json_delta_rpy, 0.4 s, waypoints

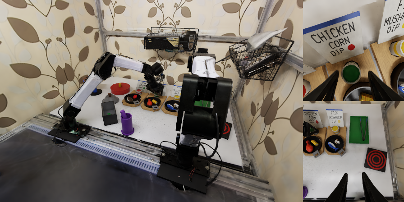R 252 -296 202, 57 0 -82, 0 -100 1, 32. L 477 -28 52, 45 -17 -88, -36 -93 0, 70. Camera -390 -300 533, 80 29 -52, 34 -94 0

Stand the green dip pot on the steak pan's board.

{"right": {"position": {"x": -1.0, "y": 0.1, "z": 0.2}, "rotation": {"roll": -0.1, "pitch": 0.2, "yaw": 0.0}, "grip": 0.33}, "left": {"position": {"x": 6.3, "y": 1.6, "z": -11.0}, "rotation": {"roll": -0.3, "pitch": -1.0, "yaw": 0.2}}}
